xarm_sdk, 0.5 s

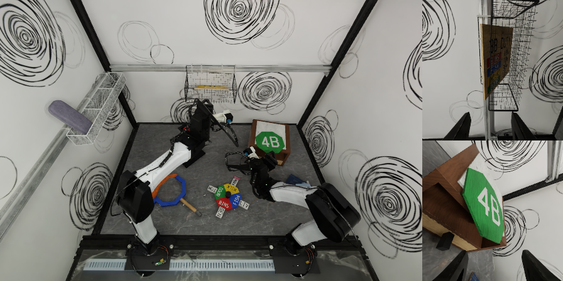R 369 -235 163, 86 -47 -17, -6 -44 89, 61. L 485 69 387, 100 -7 -4, -3 1 -100, 49. Camera -137 52 894, 64 -1 -77, 0 -100 1
right.set_servo_cartesian([368.8, -235.0, 163.5, 100.9, -24.3, 56.7])
right.set_gripper_position(556)
left.set_servo_cartesian([484.7, 69.1, 386.9, -92.0, 0.2, -94.0])
left.set_gripper_position(447)

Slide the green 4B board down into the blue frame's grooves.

right.set_servo_cartesian([380.8, -239.2, 140.4, 90.2, 0.5, 59.9])
right.set_gripper_position(545)
left.set_gripper_position(456)
